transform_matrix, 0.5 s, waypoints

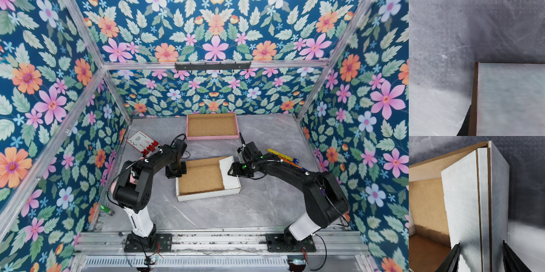R 298 -87 66, 17 47 -87, 8 -88 -46, 51. L 303 207 25, 1 1 -100, 14 -99 -1, 10. Camera -107 50 910, 61 1 -79, 0 -100 -2
right matrix: 0.982 0.085 0.167 0.298 -0.003 -0.884 0.467 -0.087 0.187 -0.459 -0.868 0.066; gripper: 0.051
left matrix: 0.990 0.140 0.015 0.303 0.140 -0.990 0.011 0.207 0.016 -0.008 -1.000 0.025; gripper: 0.010

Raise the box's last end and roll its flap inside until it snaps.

right matrix: 0.978 0.081 0.192 0.295 0.059 -0.991 0.121 -0.100 0.200 -0.107 -0.974 0.029; gripper: 0.029
left matrix: 0.994 0.105 0.007 0.302 0.105 -0.994 0.010 0.200 0.008 -0.009 -1.000 0.014; gripper: 0.000
